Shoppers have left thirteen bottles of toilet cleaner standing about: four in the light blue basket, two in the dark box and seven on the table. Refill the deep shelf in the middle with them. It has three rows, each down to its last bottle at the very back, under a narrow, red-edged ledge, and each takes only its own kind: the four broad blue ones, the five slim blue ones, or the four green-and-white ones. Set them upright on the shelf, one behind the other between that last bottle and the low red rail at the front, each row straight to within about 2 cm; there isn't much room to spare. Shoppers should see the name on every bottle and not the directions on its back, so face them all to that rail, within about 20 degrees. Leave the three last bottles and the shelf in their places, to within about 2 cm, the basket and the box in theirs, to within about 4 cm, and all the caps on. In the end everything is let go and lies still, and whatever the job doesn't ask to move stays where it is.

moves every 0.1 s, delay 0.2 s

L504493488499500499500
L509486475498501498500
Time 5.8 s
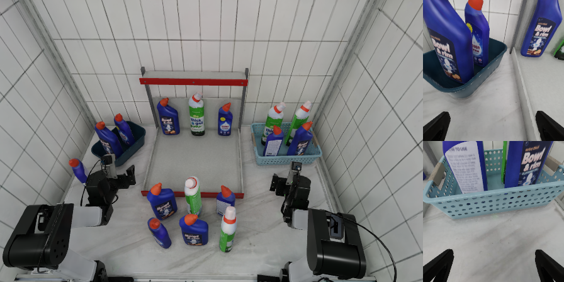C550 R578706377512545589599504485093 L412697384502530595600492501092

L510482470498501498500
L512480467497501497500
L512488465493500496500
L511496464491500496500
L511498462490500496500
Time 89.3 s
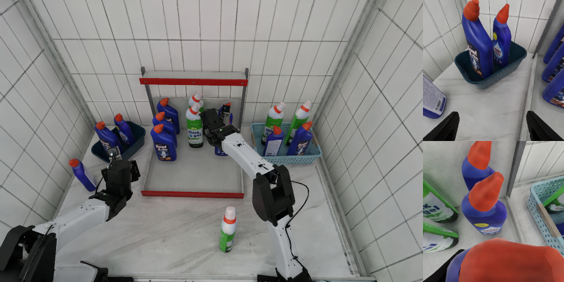C550 R515681417521564574596502472065 L413685378464538586593502537072

R509491503504505497490 L473488492506497500500
R506494501503503498490 L470490491506498500500
R504497501 L459492486505495501500
R502499500 L472488491506497501500
R501501499 L475487493506498501500
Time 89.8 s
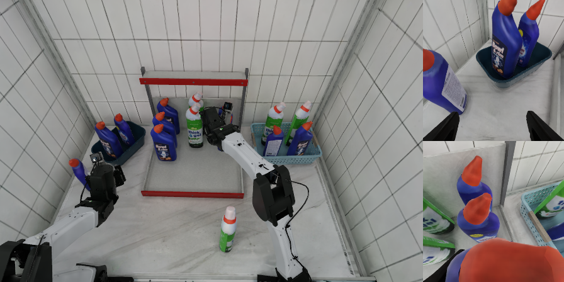C550 R517677419527559576594501467065 L397687373457539582589502545072

R501502498 L471488492506498501500
R501502498 L465490489506497501500
R501511498 L468489490506497502500
R500519499 L475488493506499502500
R500522498 L479486495506500502500
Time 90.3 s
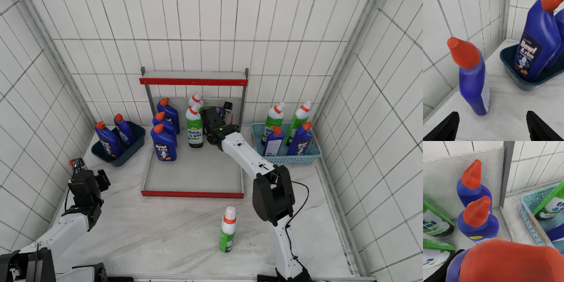C550 R517678419527558577594501466065 L384689368452539579586502551072

R500513499 L486485498506501502500
R499509501 L494484501506501503500
R499507502 L499484502506502503500
R499509501 L499485502506501503500
R500509500 L499485501506500503500
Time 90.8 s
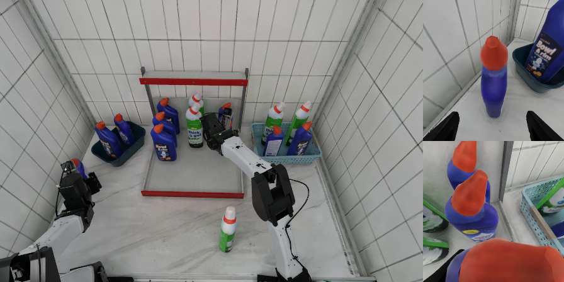C550 R518685419527559576594500466065 L379689367451539578585502552072

R500509500 L498485501506500502500
R500509500 L498487500505500502500
R500509500 L499490501504500501500
R500509500 L499496500
R500507500
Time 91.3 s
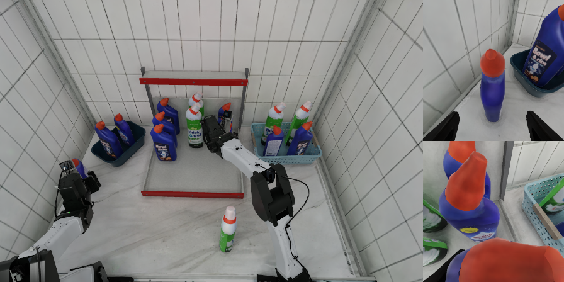C550 R518688419527559576594500466065 L379685367451534580586501552072

R500504500
R500504500
R500504499
R500504499
R500505499
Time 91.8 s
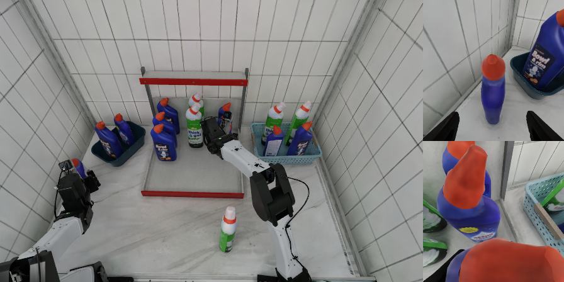C550 R517689419527558577594501466065 L378685367451534580585500552072

R501505499
R500504499
R501504499
R501504499
R500504498
R500504498
R500504498
R501504498498500500527 L494506510
R500504498498500499527 L487511520500501500500
